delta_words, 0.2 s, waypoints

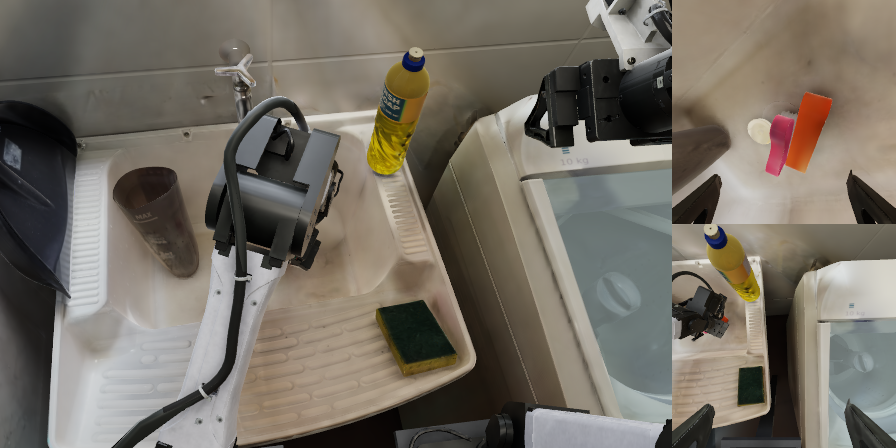R 275 335 329, -5 88 48, 99 -2 14, 92. L -30 812 427, -30 95 12, 88 32 -34, 91. Camera 902, 9 86 51, 99 -11 0

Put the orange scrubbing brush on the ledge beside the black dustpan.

R right 0 L right 13 down 19 away 5 tipnear 7 cw 7 tipright 3 open 1
